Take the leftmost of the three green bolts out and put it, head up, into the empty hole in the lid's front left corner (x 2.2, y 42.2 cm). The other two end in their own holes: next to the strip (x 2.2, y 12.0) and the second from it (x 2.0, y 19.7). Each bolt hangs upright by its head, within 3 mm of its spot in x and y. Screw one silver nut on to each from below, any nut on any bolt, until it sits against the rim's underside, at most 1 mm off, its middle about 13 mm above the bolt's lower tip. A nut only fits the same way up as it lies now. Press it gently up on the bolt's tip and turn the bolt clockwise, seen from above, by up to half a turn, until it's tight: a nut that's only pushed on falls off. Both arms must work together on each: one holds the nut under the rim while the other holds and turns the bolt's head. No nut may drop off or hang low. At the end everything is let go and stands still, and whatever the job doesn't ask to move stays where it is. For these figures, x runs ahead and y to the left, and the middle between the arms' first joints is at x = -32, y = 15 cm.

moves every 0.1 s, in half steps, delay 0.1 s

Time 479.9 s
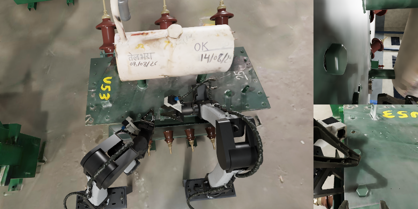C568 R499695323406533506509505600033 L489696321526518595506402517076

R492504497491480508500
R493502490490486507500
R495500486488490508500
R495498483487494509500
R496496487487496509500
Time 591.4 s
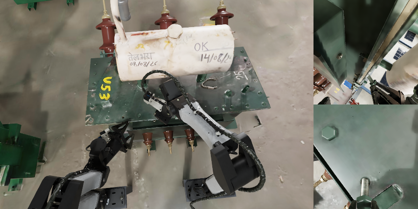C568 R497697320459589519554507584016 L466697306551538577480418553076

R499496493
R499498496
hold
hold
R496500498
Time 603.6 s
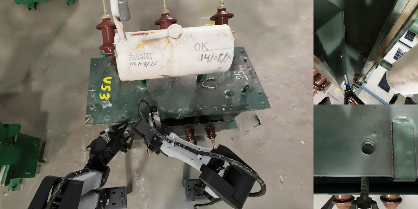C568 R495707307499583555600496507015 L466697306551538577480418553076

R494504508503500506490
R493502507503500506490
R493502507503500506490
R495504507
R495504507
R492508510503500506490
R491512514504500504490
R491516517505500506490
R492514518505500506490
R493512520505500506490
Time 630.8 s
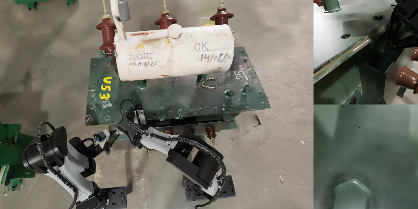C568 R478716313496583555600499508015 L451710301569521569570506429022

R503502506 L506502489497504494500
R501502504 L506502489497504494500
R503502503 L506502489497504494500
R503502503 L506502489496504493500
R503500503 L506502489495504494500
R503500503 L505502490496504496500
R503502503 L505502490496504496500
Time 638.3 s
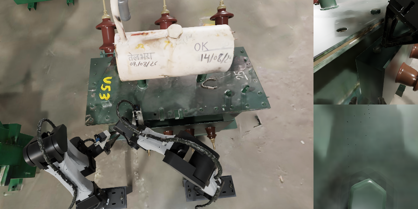C568 R476716313499582558600497506015 L451713301571520568568506427022

R507492493
R507492493
R507492493497496503490
R507492493
R505490493
R504490496
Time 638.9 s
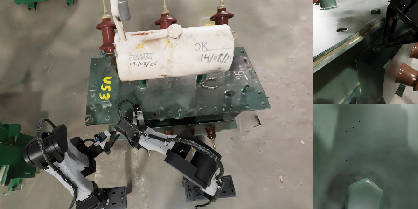C568 R476716313497582557600500507015 L451713301571520568568506427022

R506490497
R506490497
R504490496
R504490496
R506490497
R506490497
R506490497
R506490497
R506490497
R506490497
R504492496
R504492499
R503494500
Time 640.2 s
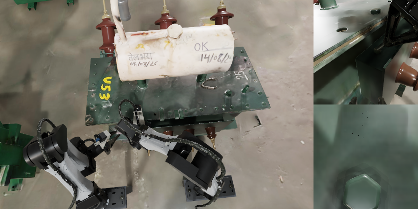C568 R477715312496583556600499508015 L451713301571520568568506427022

R501496501
R500496503
R500496503
R501496504
R500496503
R500496503
R497496503500500500490
R496498504497498500490
R491498502
R487498501
R484498501
R484496504
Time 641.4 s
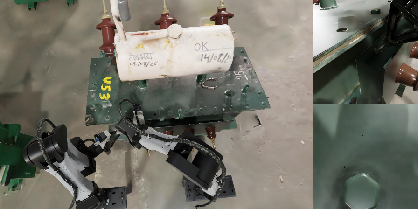C568 R477715312496583555600499508015 L451713301571520568568506427022

R481498503
R480498505
R477500505
R474500504
R471500504
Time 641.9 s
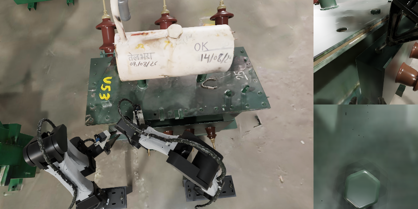C568 R477715311497585553600498509015 L451713301571520568568506427022

R470502506
R473502509
R476504509
R478502509
R480502510
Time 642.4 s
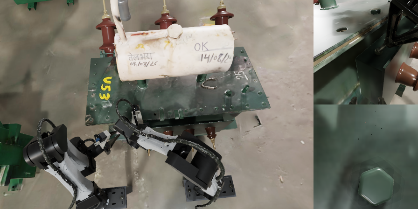C568 R476715311497585553599497510015 L451713301571520568568506427022

R480502510
R480502510
R478502509
R480504510
R483502508
R485502508
R487502506
R487502506
R485502508
R487502506
R487502506
R487502506
R487502506
R487500506
R487500506
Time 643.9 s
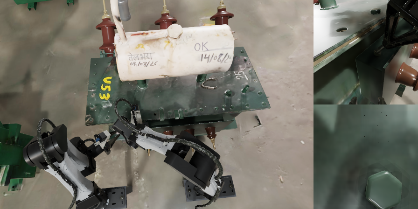C568 R474715311497585553600498509015 L451713301571520568568506427022

R491500505
R494500505
R494500505
R494500505
R494500505
R494500505
R494500505
R496498504
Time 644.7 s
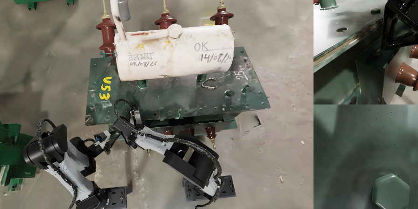C568 R474715311497584554600498509015 L451713301571520568568506427022

R497498503
R497498503
R497498503
R494496503
R491496502
R490496504504500502490
R490496504
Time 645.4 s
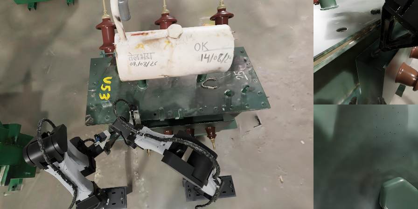C568 R472716312496584554600498509015 L451713301571520568568506427022

R490496504
R490498504506500500490
R490498504506500500490
R491498505506502500490
R491498505
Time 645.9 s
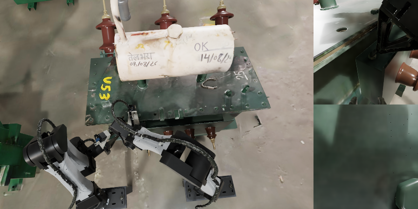C568 R471716312496583556600499510015 L451713301571520568568506427022

R490498507506502500490
R491498505
R490496504
R493496504
R493496504
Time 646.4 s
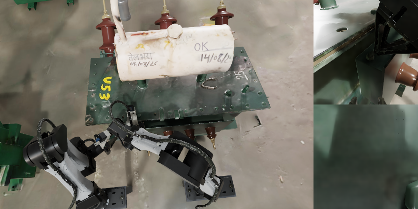C568 R470716312497582557600498508015 L451713301571520568568506427022

R494498503
R494498503
R494496503
R496496504
R494496503
R494496503
R496498504
R496498504
R496498504
R496496504
R496496504
R496498504
R496496504
R496498504
R496498504
R496498504
R496496504
R496498504
R496496504
R496496504
R496496504
R496496504
R496498504
R496496504
R496498504
R494496503
R493494501
R493494501
R493494501
R496494501
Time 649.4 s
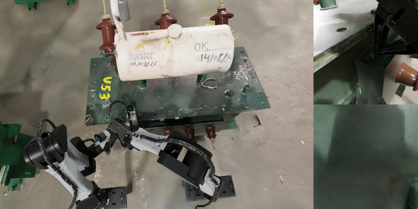C568 R469716312497582557600498508015 L451713301571520568568506427022

R499496501
R501496501
R501496501
R501496501
R501496501
R501496501
R501496501
R501496501
R501496501
R501496501
R501496501
R501496501
R501496501
R501496501
R501496501
R501496501
R501496501
R501496501
hold
hold
hold
hold
hold
hold
R500498500
R499498499
R496498498
R496498498
R496498498
R496498498
R496498498
R496498498
R497498500
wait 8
R497500500
R496502498
R494502500
R497504500
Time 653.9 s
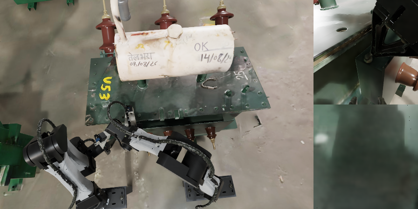C568 R467715312496581558600499509015 L451713301571520568568506427022

R500506500
R501508501
R503508500
R503508500
R503508500
R503508500
R503508500
R503508500
R503508500
R503508500
R504508502
R503508500
R503508500
R503508500
R503508500
R503508500
R503508500
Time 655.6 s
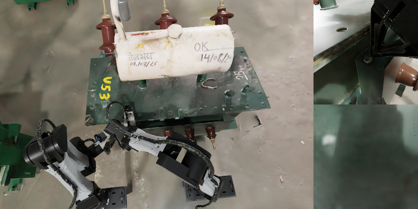C568 R467715312496581558600499509015 L451713301571520568568506427022

R503506500
R503506500
R503504500
R503504500
R501504499
R500504500
R501504499
R501504499
R501504499
R500504500
R501502499
R500498497
R502492496
R503486492497498500490
R509476489494498500490
R515466484493500498490
R525450474492498500490
R528432469491498502490
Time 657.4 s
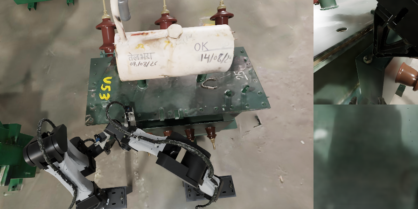C568 R468715311498582557600496509015 L451713301571520568568506427022

R541416462491498505490
R555416453490500504490
R572424448487500501490
R577426448486500499490
R576430458479498498490
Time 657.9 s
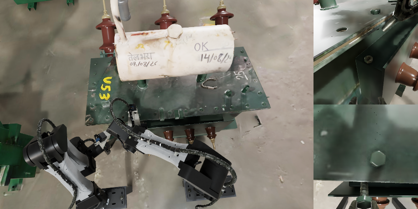C568 R475700306496583556600498509015 L451713301571520568568506427022

R572432472473498497490
R554456486476486489490
R533472489481472482490
R516482488485460478490
R512486489487454477490
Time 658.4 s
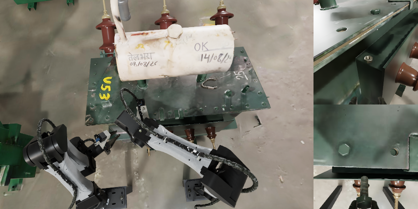C568 R485691305500588548599494512015 L451713301571520568568506427022

R510490496488452475490
R513498499487452474490
R513502499486450472490
R511500498487450474490
R510498499487450474490
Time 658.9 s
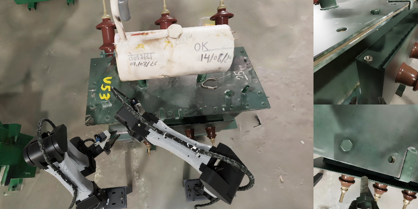C568 R486689307502590544590480538015 L451713301571520568568506427022

R510496499487450477490
R511496501484450477490
R513498499484450477490
R511498498484450477490
R512498495483450478490
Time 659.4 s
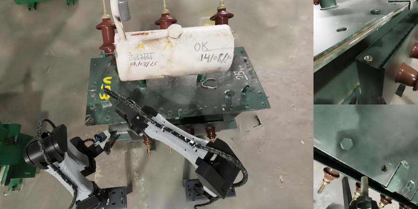C568 R487689311504591541573469561015 L451713301571520568568506427022

R513498496483450478490
R513498496481450479490
R514498495481450479490
R514498495480450481490
R513498494480450481490
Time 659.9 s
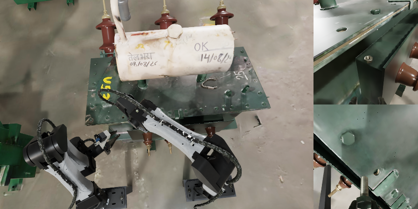C568 R489688314506593536548465580015 L451713301571520568568506427022

R513498494481450482490
R513498494480450483490
R515500492478448482490
R513500494477448483490
R515500492477448483490
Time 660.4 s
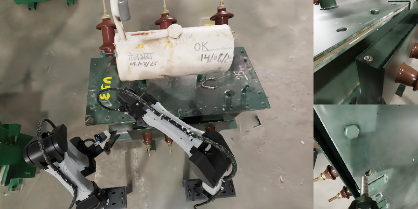C568 R490688317508594532520467592015 L451713301571520568568506427022

R515500489475450485490
R515498489475450485490
R515498489477450486490
R516498488475448485490
R518500487474448486490
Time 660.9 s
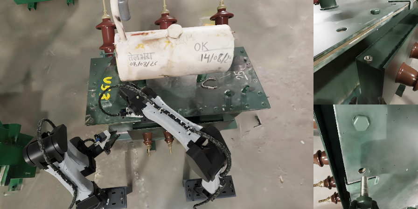C568 R491688320510596527491474596015 L451713301571520568568506427022

R516500488472450487490
R513504488476462492490
R509508486482476495490
R505512487485486498490
R503514489486492499490
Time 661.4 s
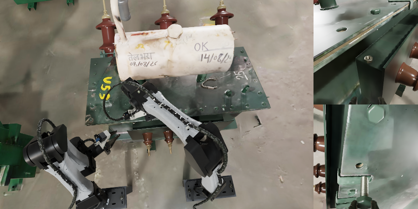C568 R493688322512597523468482593015 L451713301571520568568506427022

R502514493487494501490
R502510493489496502490
R500504492490496504490
R498500489491498505490
R496500487491498505490
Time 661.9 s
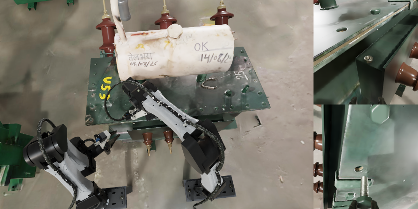C568 R493691323513597521466484593015 L451713301571520568568506427022

R498500486491498505490
R498500486491498505490
R498500486491498505490
R499500484490498504490
R499500484490498504490
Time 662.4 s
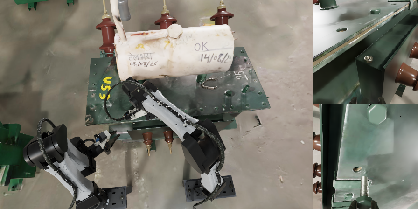C568 R493691324513597522466484593015 L451713301571520568568506427022

R501500483490498504490
R499500484490498504490
R501500483490498504490
R501500483490498504490
R501500483490498504490
R501500483490498504490
R501500483490498504490
R502498485490498504490
R502498487493498501490
R503498489
R502496493
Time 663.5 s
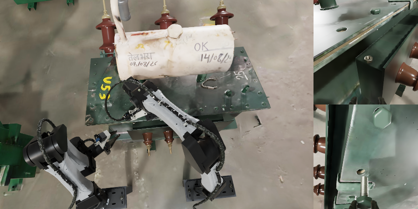C568 R493691322511598519466486593015 L451713301571520568568506427022

R502496493
R502496493
R502496493
R502496493
R502496493
R502496493
R502496493
R502496493
R500496494
R502496496
R500496497
R499496499
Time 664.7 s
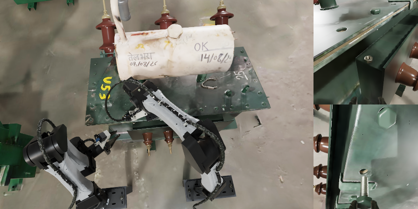C568 R493691322511598517465487593015 L451713301571520568568506427022

R499496499
R497500500
R496506501
R496510501
R496514501
R496514501
R497514500
R499514499
R499514499
R500514497
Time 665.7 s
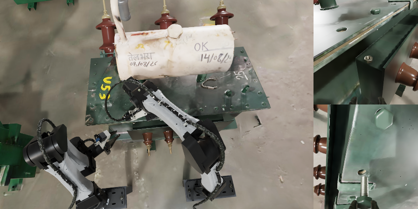C568 R493691322511598518466487593015 L451713301571520568568506427022

R500514497
R500514497
R500514497
R500514497
R499512499
R499508501
R499506501
R499504499
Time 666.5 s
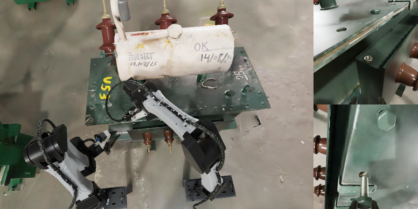C568 R493693322511598518465487593015 L451713301571520568568506427022

R499504499
R499504499
R499504499
R499506499
R499504499
R500504500
R500504500
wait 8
R496500496
R493500493
R493500493
R495500494
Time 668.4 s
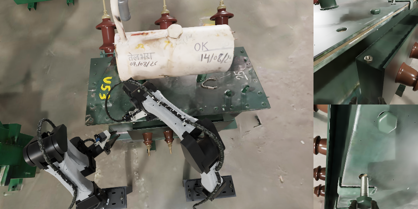C568 R493693322511598518465487593015 L451713301571520568568506427022

R497502497
R499506499
R499508499
R499510499
R499512499
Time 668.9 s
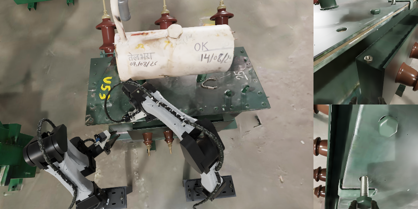C568 R492694321511598518465487593015 L451713301571520568568506427022

R500500500
hold
hold
hold
R503500500
R504500499
R506500497
R506500497
R504502499
R504504499
R504504499
R504506499
R504510499
R500500500
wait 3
R501498499
R503494497
R504494496
R507494496
R507496496
R507498496
R507500496
R507502496
R507504496
R507508496
R507508496
R507506496
R506506495
R507506496
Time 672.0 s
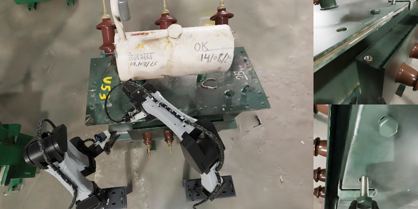C568 R492694321511598518465486593015 L451713301571520568568506427022

R507506496
R506506495
R506506495
R506506495
R510504493
R513500491497500497490
R513500491
R513500491
R513500491
R513500491
R513500491
R513500491
R512500489
R510500491
R508500490
